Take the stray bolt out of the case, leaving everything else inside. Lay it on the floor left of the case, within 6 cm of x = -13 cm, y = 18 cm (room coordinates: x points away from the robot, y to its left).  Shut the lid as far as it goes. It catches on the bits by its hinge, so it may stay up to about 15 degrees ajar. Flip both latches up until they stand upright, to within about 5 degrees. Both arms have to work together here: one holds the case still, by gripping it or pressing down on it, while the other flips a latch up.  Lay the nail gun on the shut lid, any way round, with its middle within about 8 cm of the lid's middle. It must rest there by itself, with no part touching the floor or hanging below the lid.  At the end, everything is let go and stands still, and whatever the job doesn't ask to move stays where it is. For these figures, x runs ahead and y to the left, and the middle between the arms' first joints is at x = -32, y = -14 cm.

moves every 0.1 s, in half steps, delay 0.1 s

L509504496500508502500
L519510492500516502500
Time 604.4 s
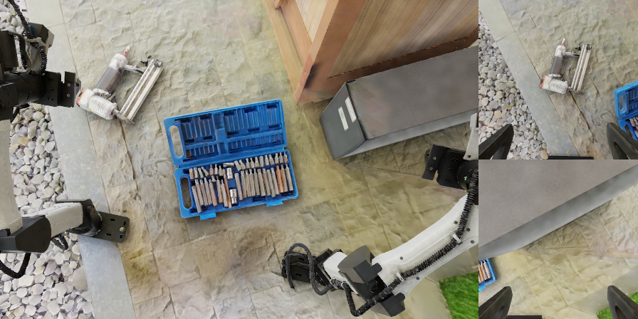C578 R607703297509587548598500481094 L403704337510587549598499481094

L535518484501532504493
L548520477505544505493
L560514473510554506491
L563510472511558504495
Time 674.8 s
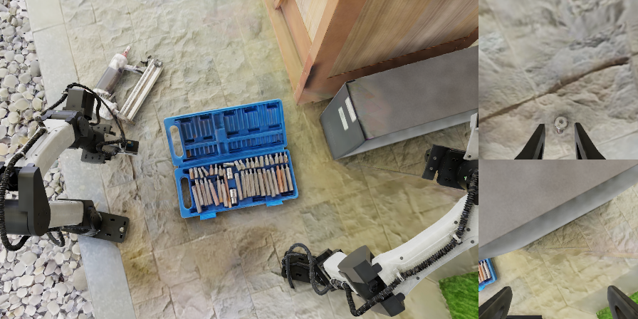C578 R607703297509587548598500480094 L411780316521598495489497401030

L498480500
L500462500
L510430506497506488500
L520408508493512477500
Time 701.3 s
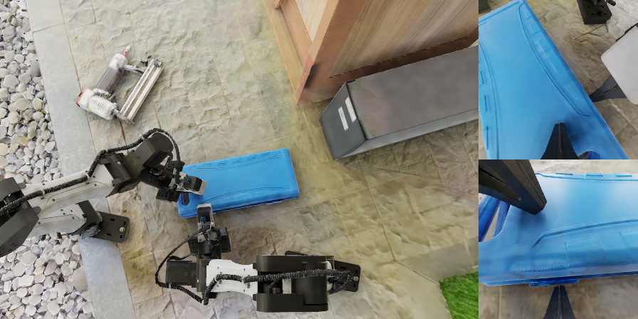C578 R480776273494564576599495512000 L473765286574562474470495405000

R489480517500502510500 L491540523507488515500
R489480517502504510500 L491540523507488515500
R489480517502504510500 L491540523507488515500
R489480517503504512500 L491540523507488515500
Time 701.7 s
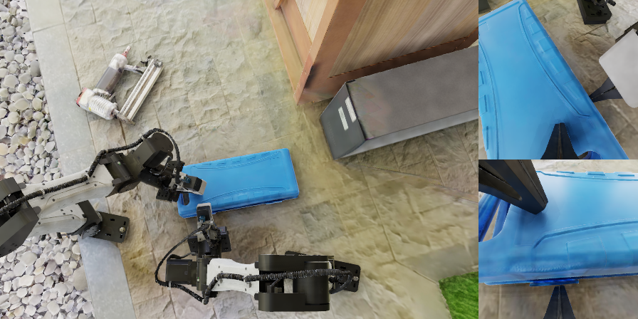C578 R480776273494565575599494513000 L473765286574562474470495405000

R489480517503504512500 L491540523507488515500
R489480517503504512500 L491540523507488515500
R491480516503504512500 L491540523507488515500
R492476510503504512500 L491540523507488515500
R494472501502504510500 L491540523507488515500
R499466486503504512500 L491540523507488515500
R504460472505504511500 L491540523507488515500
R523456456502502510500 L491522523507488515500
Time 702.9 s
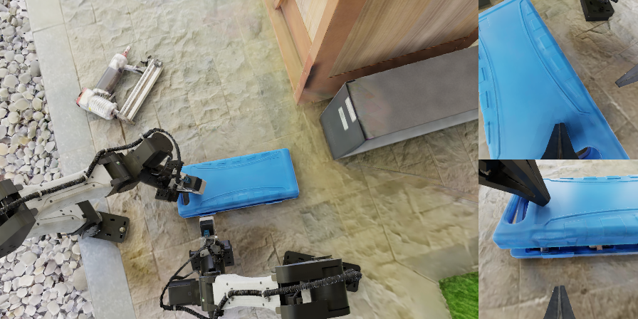C578 R481767264487565575599501516000 L472764286572565475472495404002

R601474482496492493500 L484436547503476514500
R596476479496488493500 L472436561501468516500
R593482478494488491500 L456452571497462523506
R586492481494490489500 L451468568495462524507
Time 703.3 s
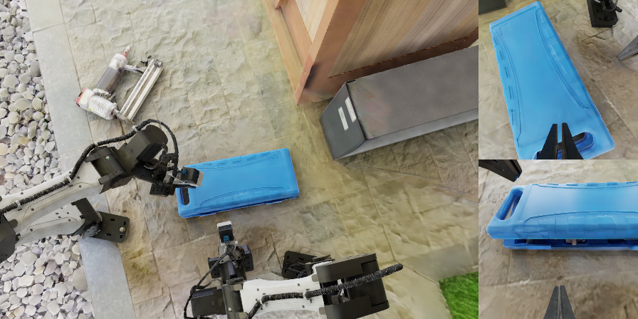C578 R492761260481565574597503522000 L470755290571568481481493402006

R573498486494494489500 L446482571495462524511
R561506491495496487500 L441494574497462523507
R556510494495498487500 L439498579499464523500
R546512496495500489500 L441498585499466523507
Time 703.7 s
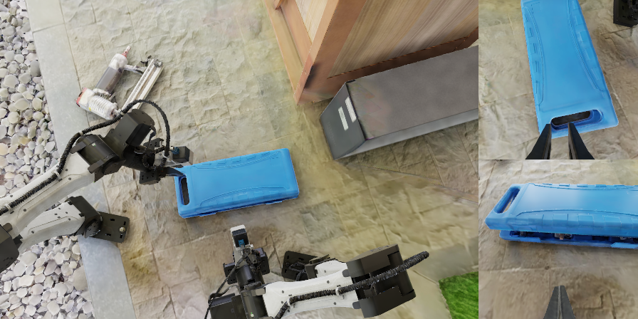C578 R499758258477565572596503528000 L460751300566575491502486401017

R538514498495502489500 L439498587499468523507
R533516499496502491500 L439504585499470523500
R529518500496502491500 L436506582499470525508
R526518498496502491500 L434506582499470525508
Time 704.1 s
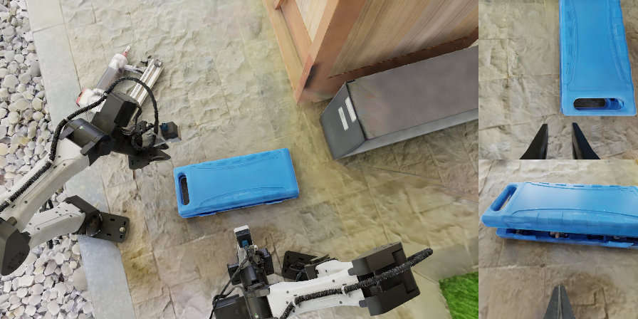C578 R501757258477566572596502528000 L453750310561579498518483403026

R526516498496502493500 L436506582499470525500
R526516498496502493500 L434506584499470525507
R526516498496502491500 L430506585497470525507
R524516499496502491500 L430506583497470525500
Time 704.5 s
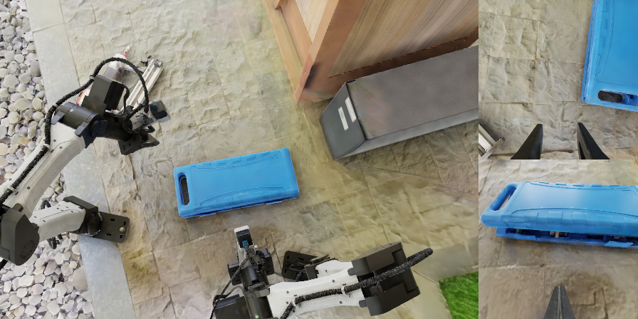C578 R501757258477566572596502528000 L445750320554584504535482408036

R524516499496502491500 L428506583497470525507
R524516499496502493500 L426508582496470528507
R524516499496502493500 L428508581496470528500
R524516499496502493500 L426508582494468528507
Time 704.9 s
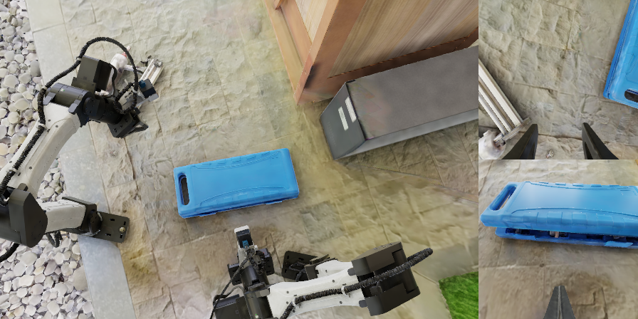C578 R501757258477566572596502528000 L436750331546588509549483415044

R524516499496502493500 L421510581492466528507
R524516499496502491500 L421510577491464526500
R522512499496502493500 L419512577491464526508
R514508499 L416512576489462527508
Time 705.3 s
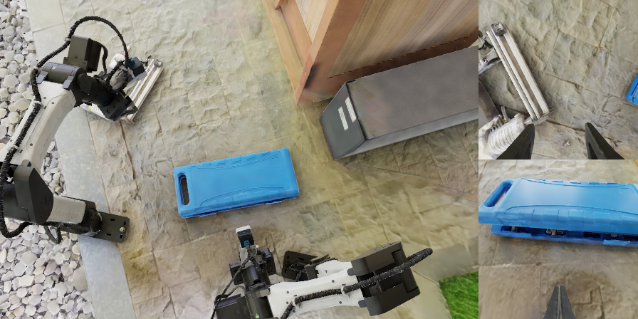C578 R503758258479567572596500528000 L428749342536592512562485423053

R510506500 L420512575491464526500
R510506500 L416512576490462529507
R508504500 L414514574490462529507
R508504500 L413514572490462529500
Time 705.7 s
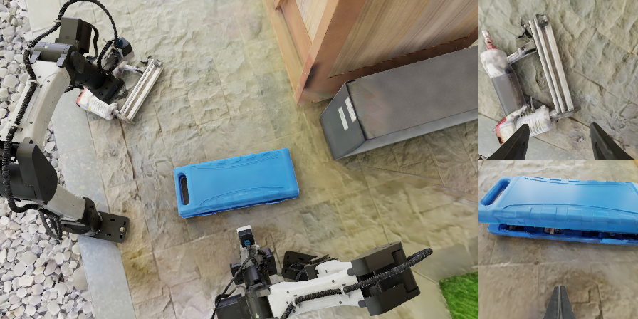C578 R503759258480567571596500528000 L419749353527595513575488435063

R508504498 L431516548491472523500
R508504498 L439524538490474521505
R508504500 L446530534490478521505
R508504500 L445534539492478520500
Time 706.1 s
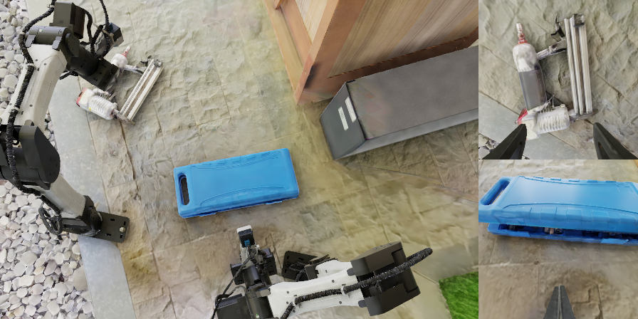C578 R503759258480567571596500528000 L413750360518598513583492445070

R508504500 L447534538492478520500
R508504500 L450528531494480518500
R508504500 L457526528497484515500
R508504500 L462530521497488513500
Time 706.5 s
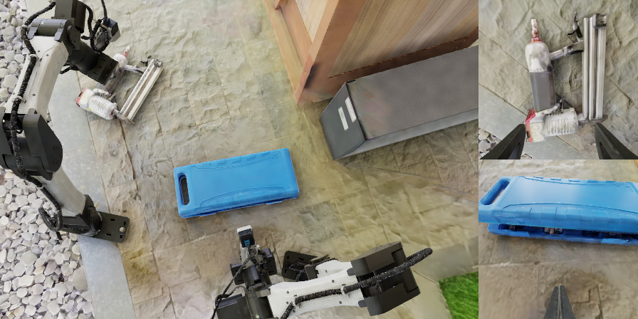C578 R503759258480567571596500528000 L410752363514598511586493450070

R508504500 L465534520499490513500
R506502499 L466538522498492511500
L468542521498492511500
L467544519498494511500
